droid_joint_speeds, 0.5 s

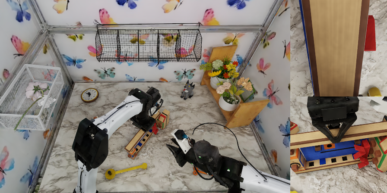R joints 55 51 29 -2 13 6, 200 -51 183, 65 63 -42, 69 -72 0, 34. L joints -38 113 101 -75 3 -1, 303 65 129, 3 -5 -100, -60 -80 2, 31. Camera -120 62 867, 65 0 -76, -1 -100 0

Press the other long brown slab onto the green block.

[0.00, 0.00, 0.00, 0.00, 0.00, 0.00, 0.64, 0.01, 0.01, 0.01, 0.00, 0.00, 0.01, 0.84]
